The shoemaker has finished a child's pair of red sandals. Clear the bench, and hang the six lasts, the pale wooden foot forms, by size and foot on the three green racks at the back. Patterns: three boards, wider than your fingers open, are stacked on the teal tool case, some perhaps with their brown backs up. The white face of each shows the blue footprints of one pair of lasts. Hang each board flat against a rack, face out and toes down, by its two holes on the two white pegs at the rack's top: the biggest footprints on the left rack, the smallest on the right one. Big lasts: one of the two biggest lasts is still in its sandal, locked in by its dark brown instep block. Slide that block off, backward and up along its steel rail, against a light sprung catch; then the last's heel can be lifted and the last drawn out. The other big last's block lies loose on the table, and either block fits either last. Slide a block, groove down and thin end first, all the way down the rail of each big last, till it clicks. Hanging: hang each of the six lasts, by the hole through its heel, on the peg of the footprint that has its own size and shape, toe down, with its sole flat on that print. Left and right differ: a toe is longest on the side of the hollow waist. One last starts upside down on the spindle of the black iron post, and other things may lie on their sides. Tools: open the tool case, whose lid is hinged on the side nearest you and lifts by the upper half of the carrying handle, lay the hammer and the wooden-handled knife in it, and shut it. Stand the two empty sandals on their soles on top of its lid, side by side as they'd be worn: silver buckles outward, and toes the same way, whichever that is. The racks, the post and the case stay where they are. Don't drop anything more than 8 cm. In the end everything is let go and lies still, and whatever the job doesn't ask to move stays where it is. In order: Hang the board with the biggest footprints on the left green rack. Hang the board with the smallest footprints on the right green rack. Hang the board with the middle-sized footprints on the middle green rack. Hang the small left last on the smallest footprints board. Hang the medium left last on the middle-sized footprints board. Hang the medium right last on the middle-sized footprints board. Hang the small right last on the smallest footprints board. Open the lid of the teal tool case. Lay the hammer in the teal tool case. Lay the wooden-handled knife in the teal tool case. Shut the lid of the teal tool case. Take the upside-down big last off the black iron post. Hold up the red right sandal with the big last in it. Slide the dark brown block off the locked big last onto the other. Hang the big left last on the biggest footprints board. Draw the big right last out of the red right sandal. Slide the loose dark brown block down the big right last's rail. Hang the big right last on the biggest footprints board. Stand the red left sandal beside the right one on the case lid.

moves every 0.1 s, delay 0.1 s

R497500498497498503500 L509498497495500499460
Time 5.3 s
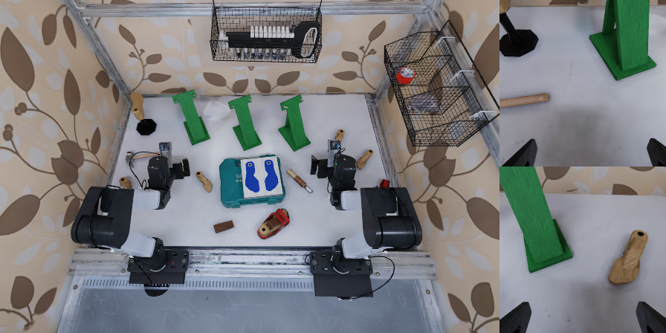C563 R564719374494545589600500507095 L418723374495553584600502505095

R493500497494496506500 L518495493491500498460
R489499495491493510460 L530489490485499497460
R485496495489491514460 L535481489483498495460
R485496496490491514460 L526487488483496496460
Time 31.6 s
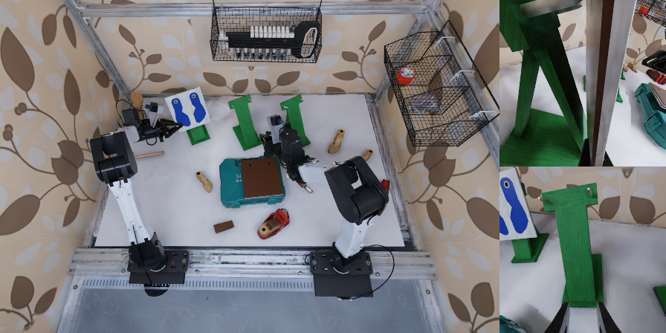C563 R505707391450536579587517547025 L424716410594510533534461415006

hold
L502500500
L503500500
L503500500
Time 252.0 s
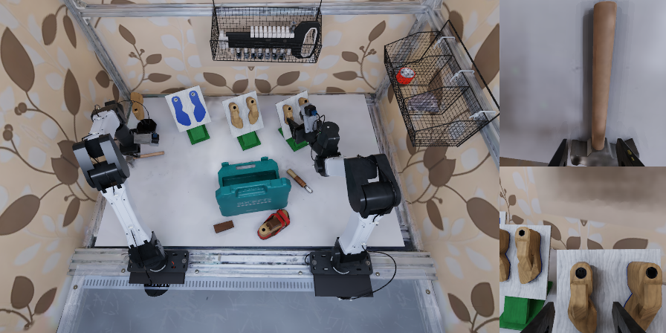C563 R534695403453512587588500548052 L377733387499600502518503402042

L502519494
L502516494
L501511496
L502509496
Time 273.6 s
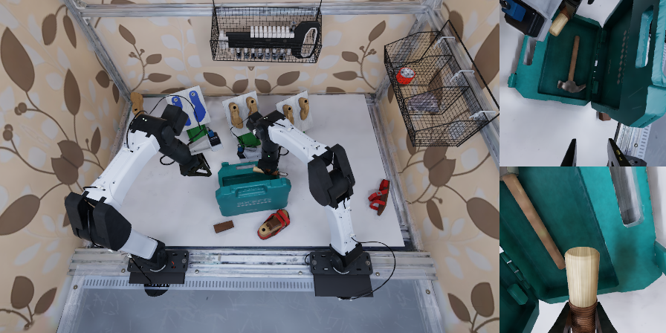C563 R507719355500599488520511597020 L461686340555583493531472409027

R465511494511491500490 L483540493511499510500
R467508493510492501490 L483538495512498509500
R472505496509494502490 L487532500512498508500
R483505499507498501490 L490526503511498506500
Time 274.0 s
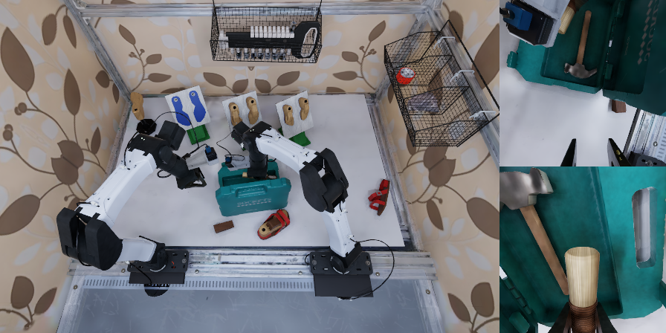C563 R498723352501600497508503600020 L454698335546589501534483408027

R488503500505499501490 L493522504509498505500
R490501501505500501490 L494518504507498504500
R491500499503500501490 L498513504505499502500
R493503498 L498510503504499501500
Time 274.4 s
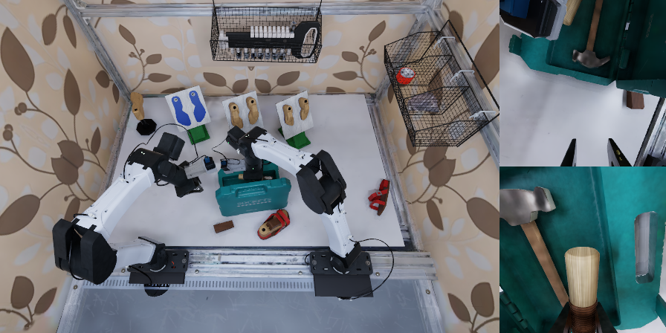C563 R495724353501600502506498600020 L452704334541591508536492407027

R495505499 L498510502
R497507499 L497510500502499501500
R498508499 L497510500
R497508499 L497510500502498501500
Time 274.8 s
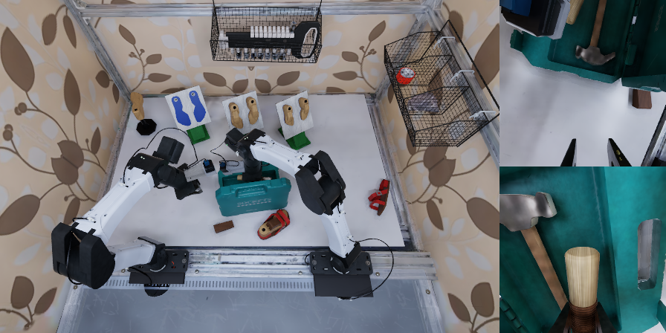C563 R495726353500600502506497600020 L450706334540591511537495407027

R497508499 L496510500
R497506499 L498507500
R497504499 L499505502
R497501499 L500504503
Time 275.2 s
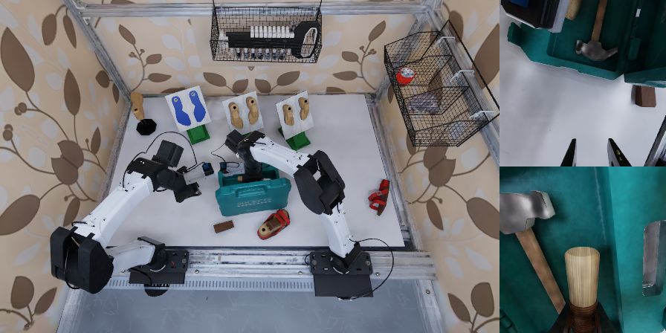C563 R495728353500600503506497600020 L450707333539591513537497407027

R497500499 L500504502
R498500499 L500504501
R498500499 L500504501
R498500499 L500504501
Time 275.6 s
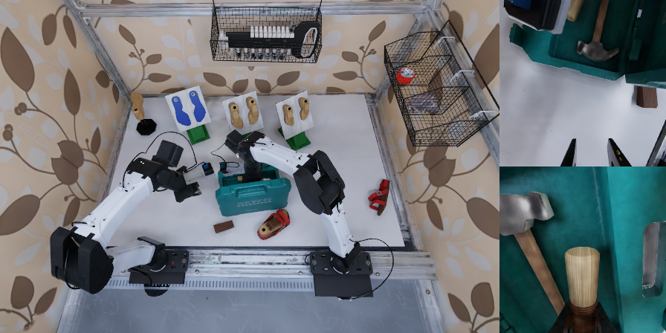C563 R495728353500600503506497600020 L449708333539591513537497407027

R498500499 L501503501
R498500499 L501502501
hold
hold
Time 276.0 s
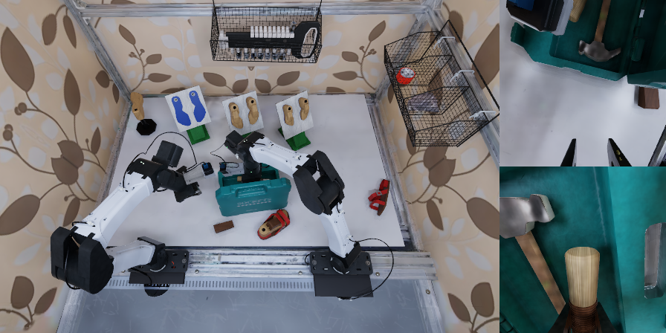C563 R495728352500600503507497600020 L449708334539591514538497408027

hold
hold
hold
hold
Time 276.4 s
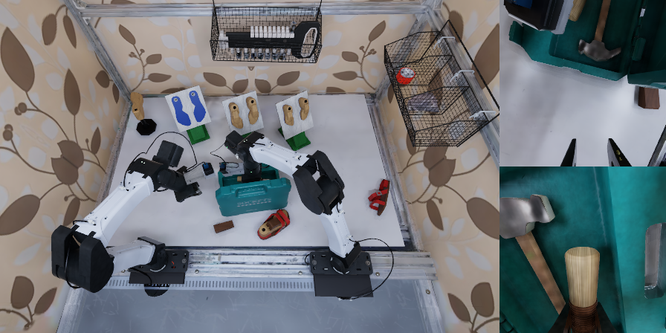C563 R494728352500600503507497600020 L449709334539591513538497408027

hold
R500492500500499498490
R502485500499499496490
R502485500498498494490
R504489499497498492490
R507505497496498492490
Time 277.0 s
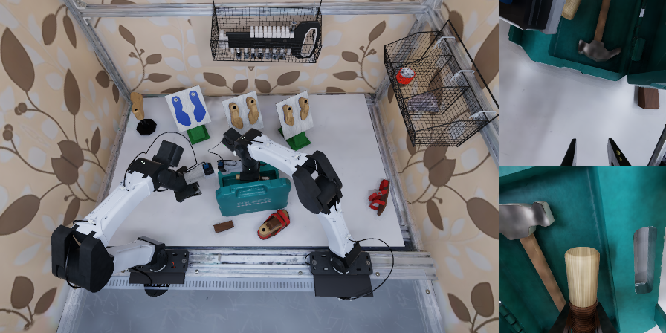C563 R493724354502600503506497600020 L450709334539591513538497408027

R509516495496498492490
R509519495497498493490
R507517496498498495490
R506515497499498497490
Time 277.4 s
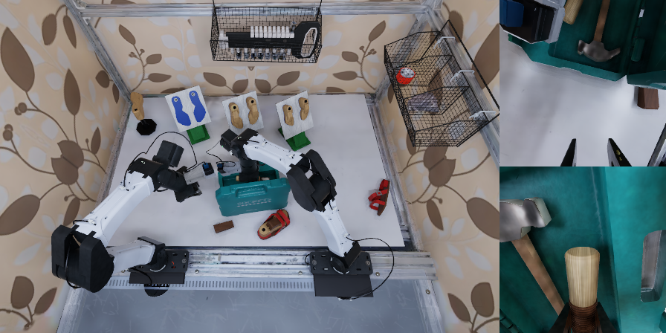C563 R494729353507600500506500600020 L450709334539591513538497408027

R505514497
R504511498
R503510499
R503510500
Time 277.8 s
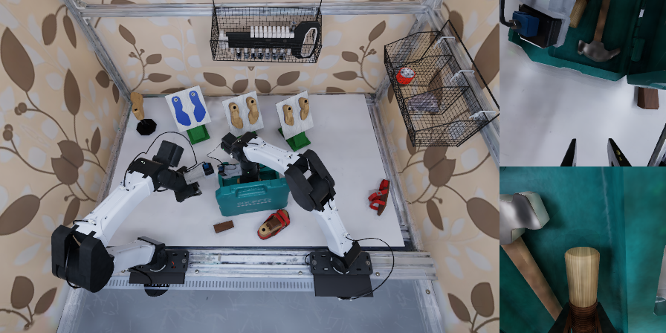C563 R494732353508600499506500600020 L450709334539591513538497408027

R503511499
R504513498
R504510498
R504507498
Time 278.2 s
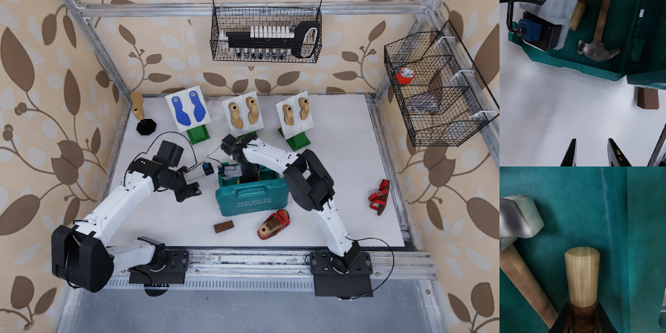C563 R494735353508600499506500600020 L450709334539591513538497408027

R504504499500499498490
R504503499
R503503498
R503503498
R503503498
R503503498
R503503498
R503503498
R503503498
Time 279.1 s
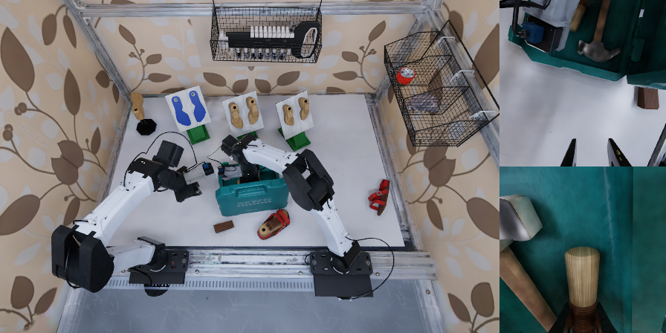C563 R494735353508600500505500600020 L450709334539591513538496408027

R503501498 L503490498504501500500
R503499498 L506481495507502500500
R503499497499500498515 L508467493511503499500
R503499497499500498515 L509456492514504499500
R503499497499500499513 L508453492515504499500
R500485499 L510449489517505499500
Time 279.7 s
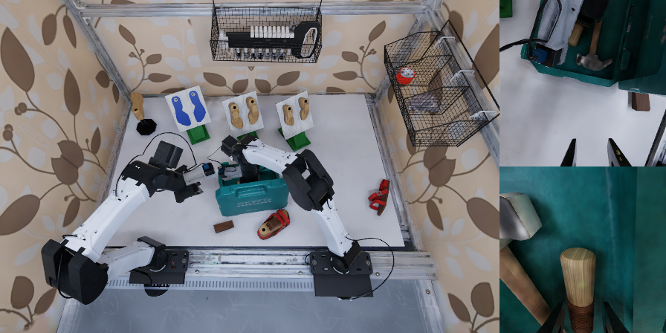C563 R494736353509600500505500600034 L453697332543587522533507406027

R498471501501501501500 L512445486519505498500
R501461505500503504500 L515442486521506498500
R505457507498505506500 L515442487523505498500
R515444506496508510500 L516449489524503499500
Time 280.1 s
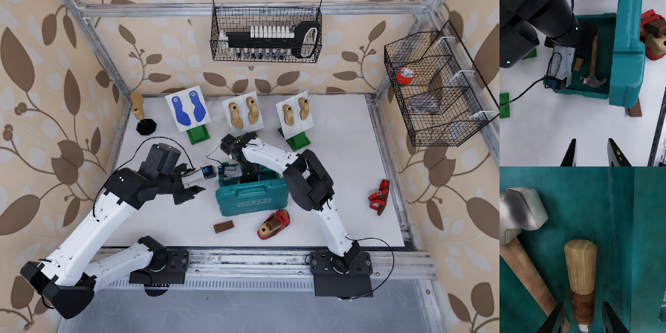C563 R495732352510599498505501600034 L460679326550579534524525406027

R521431505494511514500 L515455491524501499500
R524426505494512516500 L513463496523499500500
R521429503494512517500 L512467503523497499500
R518438499494510516500 L512469507523495498500
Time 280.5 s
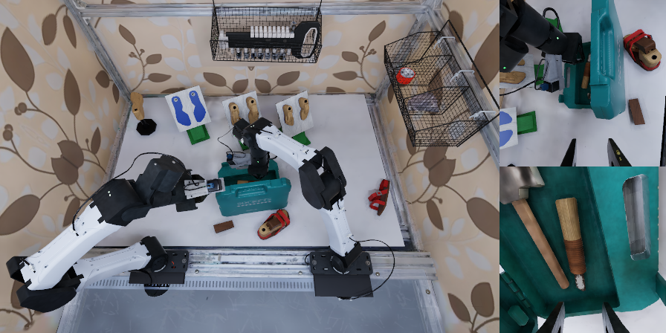C563 R504716356500600493517507598034 L466670320553573543514543411027

R519445496493510516500 L513472507523495497500
R520446497493511517500 L515472507524495496500
R518448499495511517500 L513474508523495496500
R519446500497512518500 L514481508523494496500
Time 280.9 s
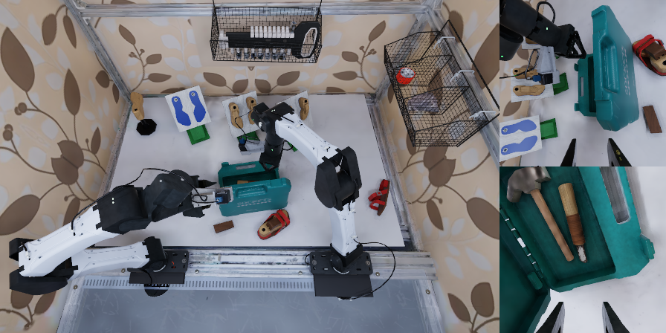C563 R512706357488598486527517595034 L472665318555564554510559420027

R521447500498512518500 L515488507523493498500
R518451499499511517500 L514491507521494498500
R523455500502513516500 L516493508522493499500
R526458500504514516500 L517496508524493499500
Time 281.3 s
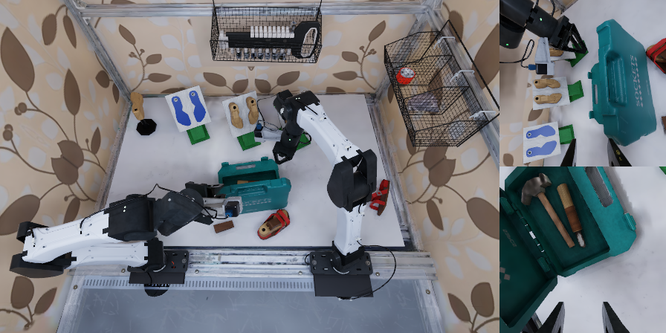C563 R521697358475596487537522590034 L477665317554554565509572432027

R523464498504512514500 L515497506522494499500
R527476496506512510500 L517502506524494500500
R528489494508511506500 L518504507526493499500
R527504488510509501500 L519510506526493500500
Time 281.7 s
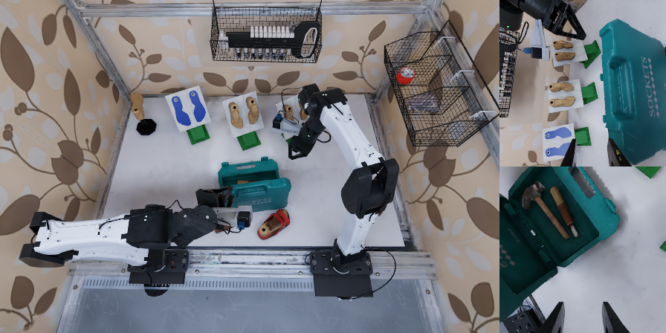C563 R532693356468595492548523585034 L483670316551543574504585448027

R523510489513508497500 L518510505524493499500
R521514492515507494500 L515504506523493497500
R519517493516506493500 L514504506522493495500
R515516495516505494500 L512505505521494495500
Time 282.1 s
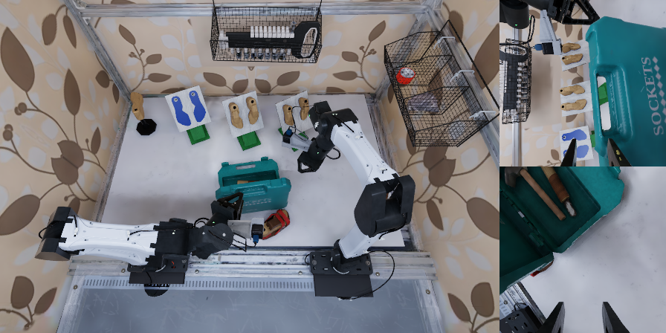C563 R539701348474597498553516584034 L489680317547531582498594466027

R512513497515504495500 L509504505518494495500
R507507502514503496500 L507497504515495493500
R505503504513503498500 L505492504514495492500
R504501504512504499500 L503493503512496492500
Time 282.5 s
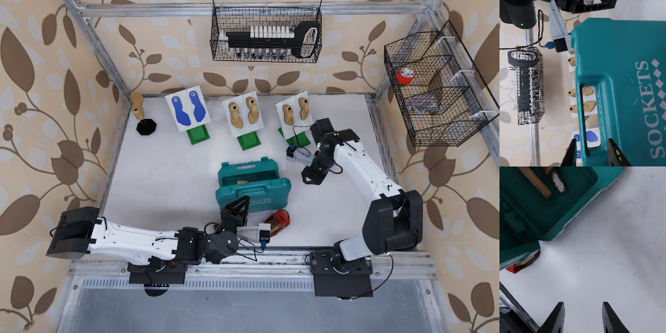C563 R543709343482598505554506584034 L493686318546519587495598481027

R504498503510504500500 L501495503511496494500
R503496503509504501500 L499494503509497494500
R500493505508503501500 L498490502507497493500
R499491507507503502500 L497489504505497493500
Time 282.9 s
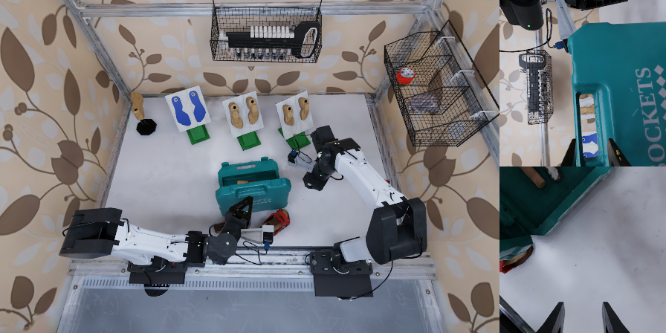C563 R545711341484598508555502583034 L495688318546512588495599489027

R498490508507503502500 L497489506503497494500
R498489507506503502500 L497493508502497495500
R498490506506503502500 L498495510502497496500
R498489506505502503500 L499497507502498497500
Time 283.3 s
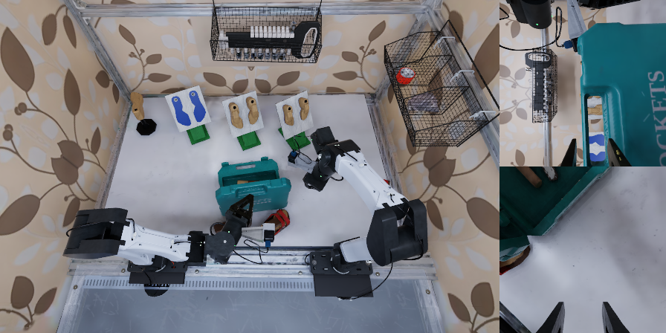C563 R545711342484598510556500583034 L495687320545509589497600491027

R498491505504502502500 L499496504501499497500
R498494504503501502500 L498494501501499496500
R498496503 L497494501501499496500
R499497503 L497494501501498496500
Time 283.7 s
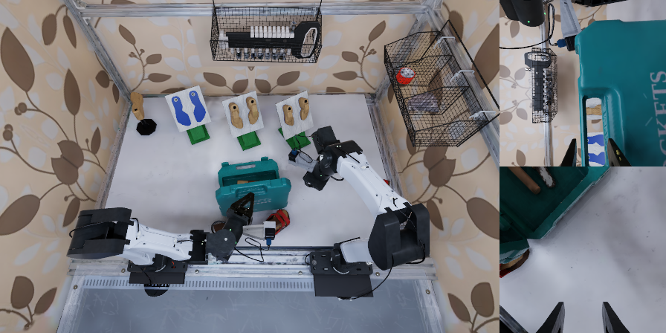C563 R545709342484598514557498582034 L495687321545508589497600492027

R499498502 L496495501501498496500
L497496501500499497500
L497499501
L497501501
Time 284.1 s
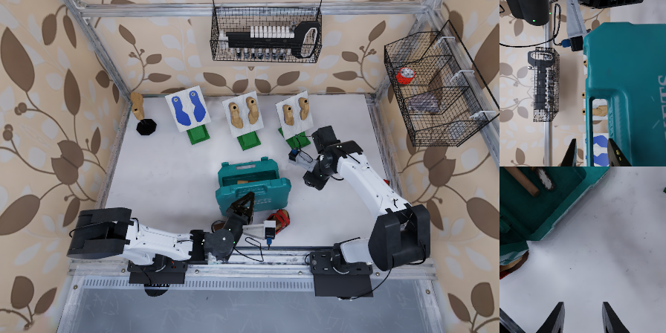C563 R545709343483597515557497582034 L496686321545507589500600492027

L497501500
L498500500
L498499500
L499498500
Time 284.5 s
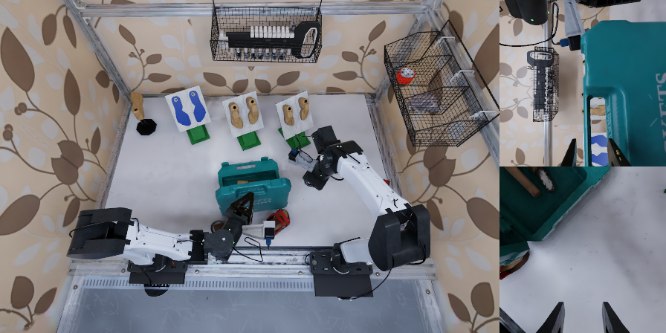C563 R544709343483597515557498582034 L495686321545507589500600492027

L499498500
hold
hold
hold
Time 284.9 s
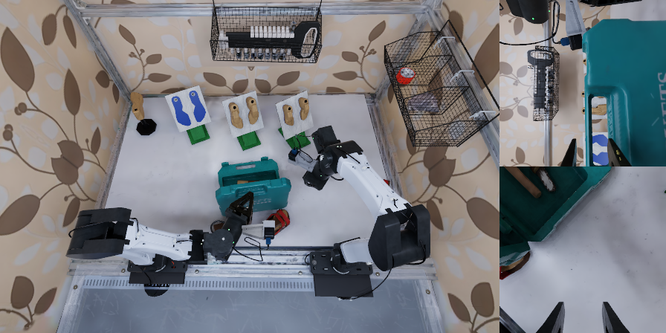C563 R544709343482597514557498582034 L495686321545507589500600492027

hold
hold
hold
hold
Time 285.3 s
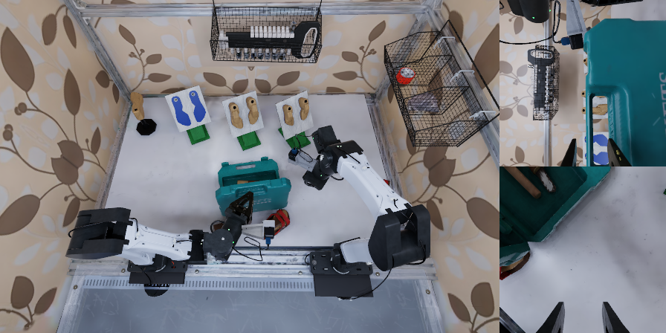C563 R544709343482597515557498582034 L495686321545507589501600492027

hold
hold
hold
hold
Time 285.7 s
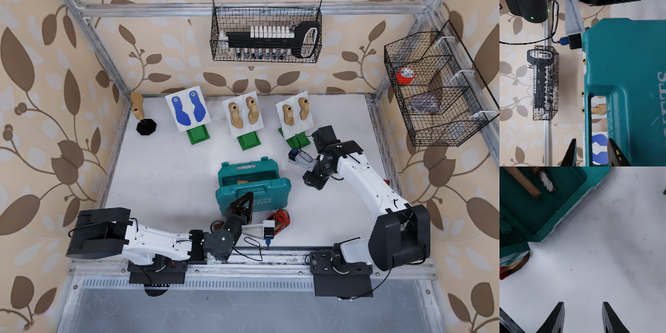C563 R544709343482597515557498582034 L495686321545507589500600492027

L502499505
L504499509
L506499513
L509499513
L510499508
L512500507501503499500
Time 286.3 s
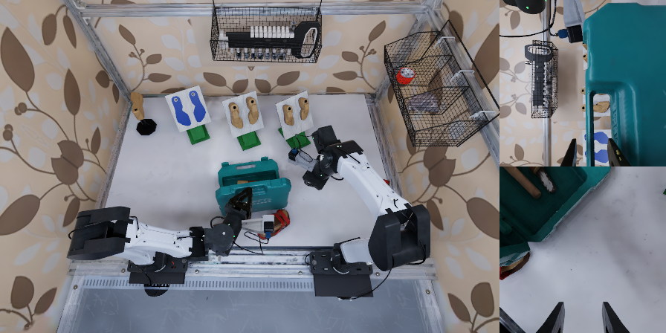C563 R544709343482597515557498582034 L494686325542507590500600492027

L511499507501503499500
L511498509
L511496508
L511496508501503499500
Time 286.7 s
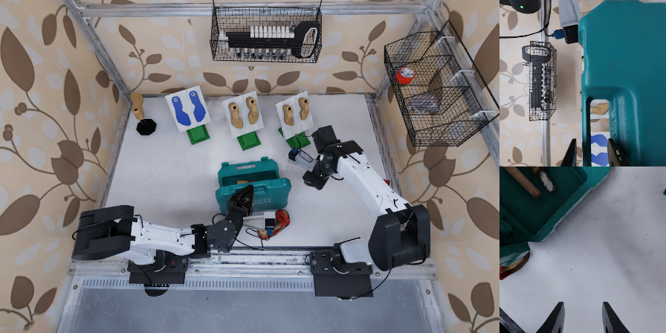C563 R544709343482597515557498582034 L495687328543508590500600492027

L511498508
L510499506
L510498503
L509497501
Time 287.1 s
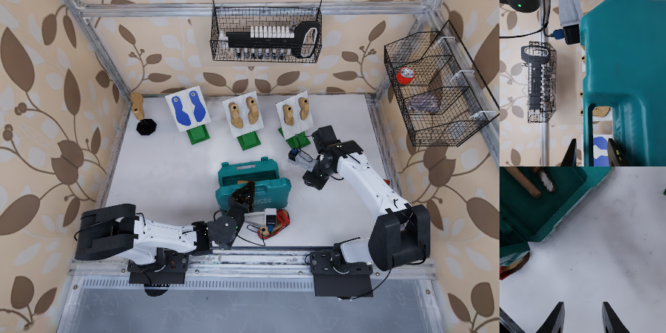C563 R544709343482597515557498582034 L496687330544508590500600491027

L508497501
L507497501
L506498502
L505498501
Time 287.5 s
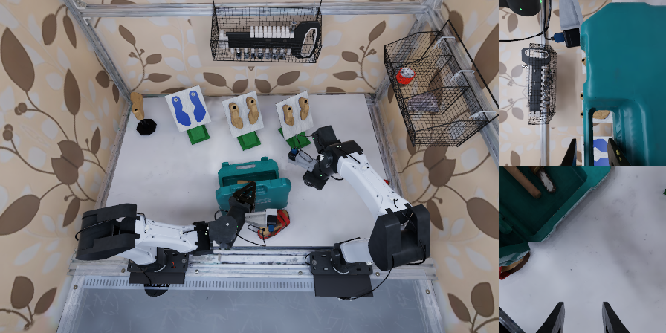C563 R544709343482597515557498582034 L497687330545507589500600492027

L503498501
L502498500
hold
hold
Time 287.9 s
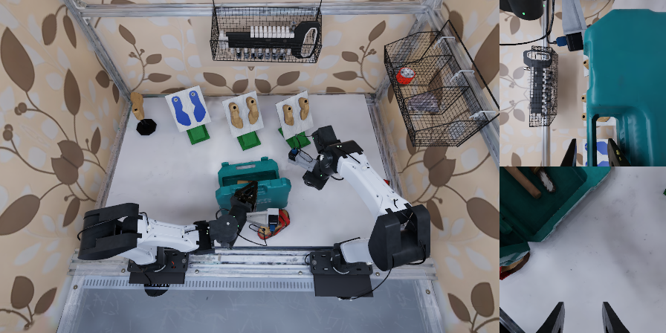C563 R544709343482597515557498582034 L498686330545507589501600492027

hold
hold
L500501500499500500473
L500501500499500500473
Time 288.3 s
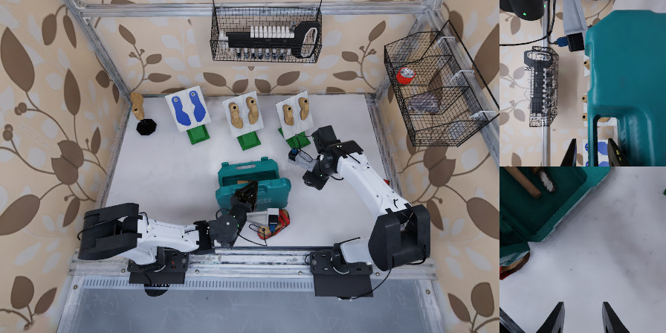C563 R544709343482597515557498582034 L498686330545507589501600492010

L499501500499500500491
L499500500500500500494
L499500500500500500494
L499500500500500500494
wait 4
L498497500499500499494
L497494500499499497494
L496496503496499497494
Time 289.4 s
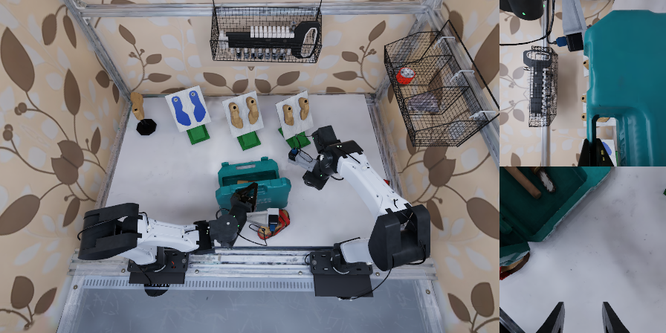C563 R544709343482597515557498582034 L498686330546507589501600492007

L496499506494500497494
L496500510492500496495
L497501511491500496495
L497501512490499496495
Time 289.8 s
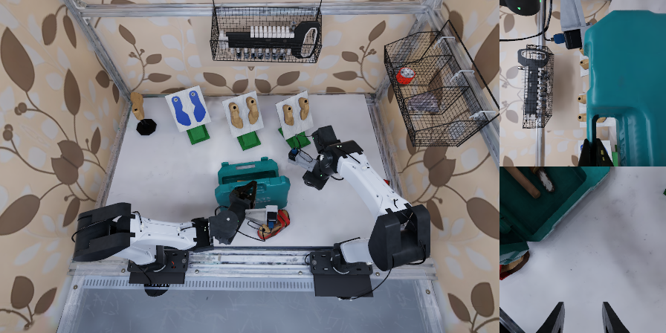C563 R544709343482597515557498582034 L497687332546512588502599486006

L497501513490499496495
L496503516487499496495
L495504519485499496495
L495505522483499495495
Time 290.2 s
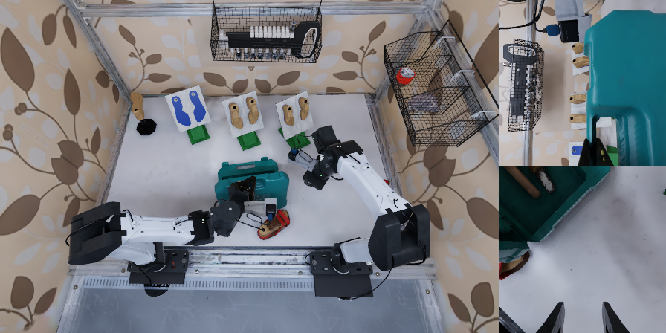C563 R544709343482597515557498582034 L497687337547521586503597475006

L495506522482499495495
L496514522480499497495
L496522522479499499495
L496523521479499499495
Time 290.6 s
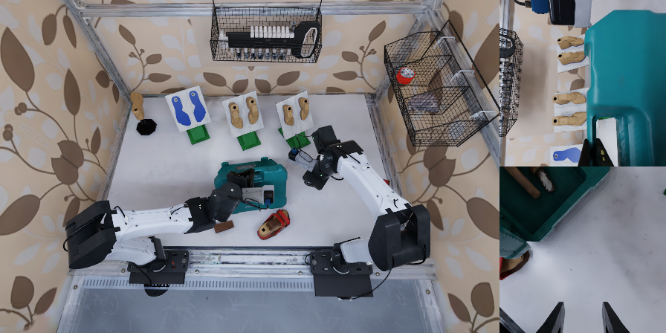C563 R544709343482597515557498582034 L496690345547535581506591458006

L497523520479499499495
L496524519479499499495
L496524519479499499495
L496525518479499499495
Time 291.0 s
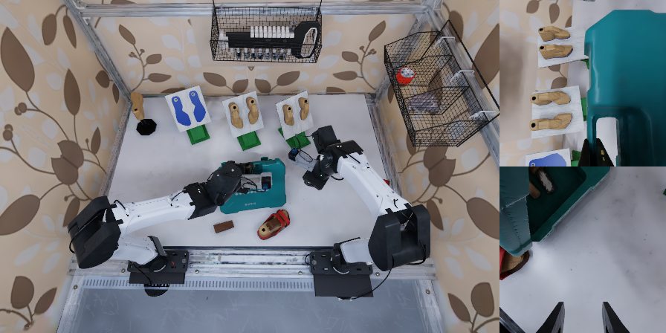C563 R544709343482597515557498582034 L495694353548548573508581442006

L496525517479499498495
L497525517480499498495
L497525517479499498495
L497526517479499498495
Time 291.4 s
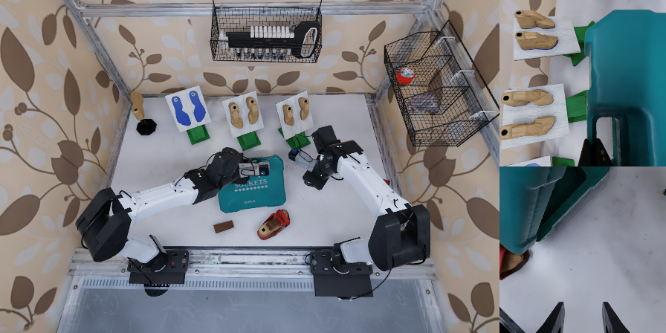C563 R544709343482597515557498582034 L494699359549560563510568428006

L498526517479499498495
L498525517480499498495
L499525517481499498495
L499524516481499498495
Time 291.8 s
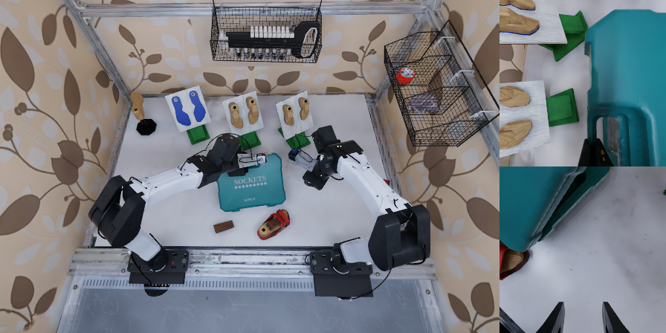C563 R544709343482597515557498582034 L493707365551570550512551415006

L500524516482499498495
L500523515482499498495
L501523514483499498495
L501523514483499498495
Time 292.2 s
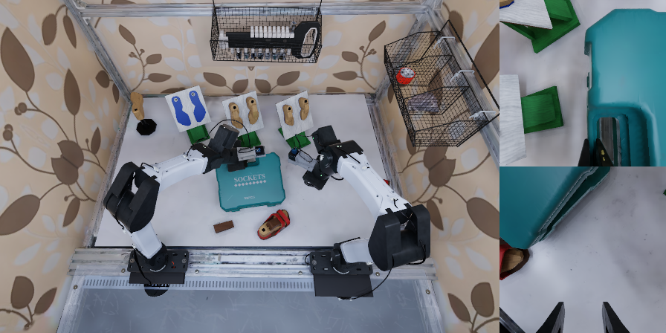C563 R544709343482597515557498582034 L493715370552578535513533407006

L501523513483499498495
L501523512483499497495
L501522511484498497495
L501515508489498498495
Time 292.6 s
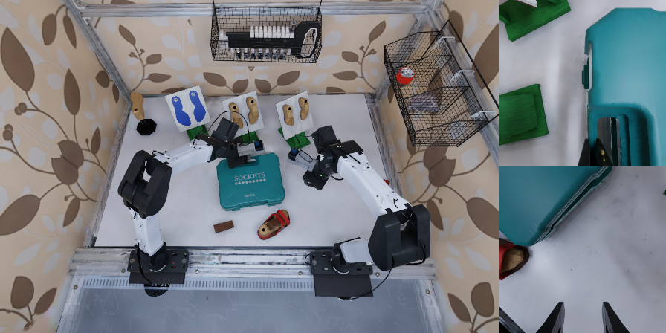C563 R544709343482597515557498582034 L493723373554582520513516402006

L501512507491498498495
L501510506492498498495
L501512506491498498495
L501512505490498498495
